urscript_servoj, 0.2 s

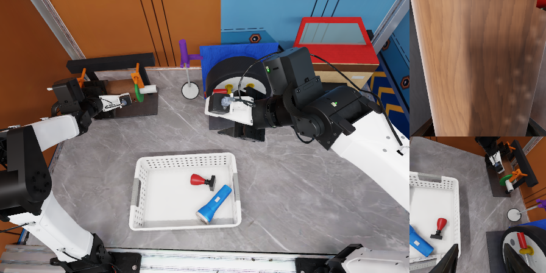R joints 33 84 83 -41 -28 -50, 295 -19 279, 29 74 -61, 93 -6 36, 55. L joints 13 109 63 14 15 93, 522 377 112, 86 -7 -50, -51 -7 -86, 83. Camera -5 -11 720, 50 7 -86, 3 -100 -6
servoj([0.5824, 1.4601, 1.4474, -0.7173, -0.4825, -0.8795]) # right
rq_move(113) # right
servoj([0.2234, 1.8994, 1.1058, 0.2487, 0.2644, 1.6167]) # left
rq_move(40) # left

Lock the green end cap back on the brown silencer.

servoj([0.2247, 1.9084, 1.1158, 0.2529, 0.2707, 1.6239]) # left
rq_move(145) # left
